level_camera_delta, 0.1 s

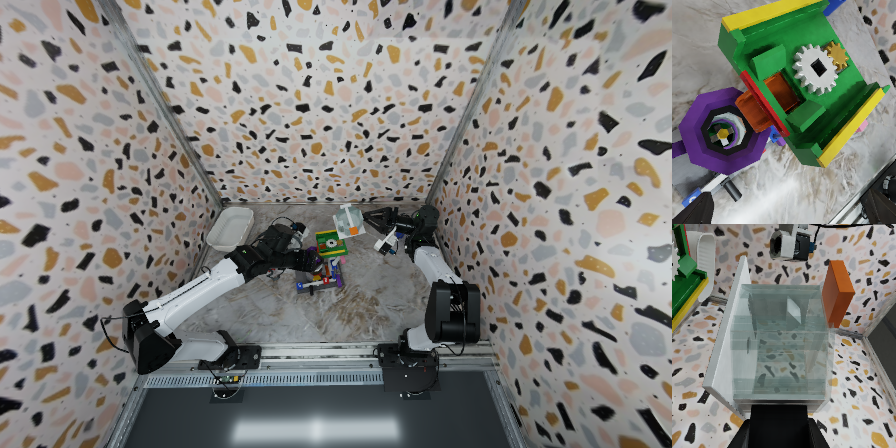R 112 557 491, -97 -4 25, -3 -97 -26, 32. L -83 664 392, 58 70 41, 81 -45 -39, 93. Camera 898, 1 77 64, 100 -1 0

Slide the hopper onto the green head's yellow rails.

R520536509476499503468 L500500500500500500501
